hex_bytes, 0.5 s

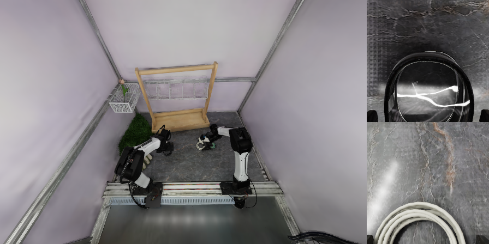R 149 870 441, -76 63 -19, -24 0 97, 90. L -151 842 388, 8 98 20, 99 -10 11, 90. Camera 884, -1 78 63, 100 1 0

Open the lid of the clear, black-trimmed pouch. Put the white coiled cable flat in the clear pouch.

8008018008048008033DB8008008008008008003ED
